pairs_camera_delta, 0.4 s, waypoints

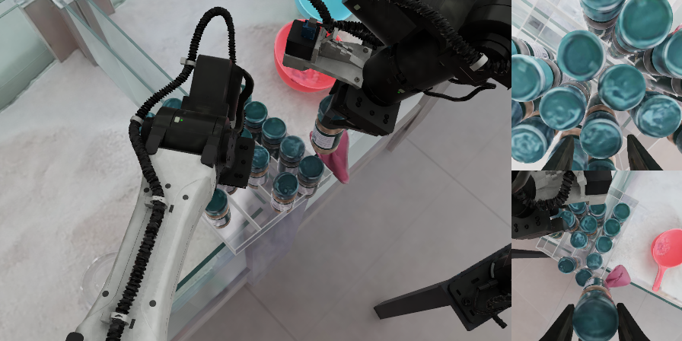R 99 -80 582, -43 19 88, 32 -88 34, 39. L -52 -12 697, 4 7 100, 98 17 -6, 48. Camera 771, 0 -35 -94

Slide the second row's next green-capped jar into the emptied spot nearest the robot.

R: position x=-1 y=+1 z=-1 rotation rx=+0.4 ry=-0.1 rz=-0.5 grip=-11 | L: position x=+2 y=+2 z=+5 rotation rx=+0.0 ry=+0.6 rz=-0.2 grip=+1
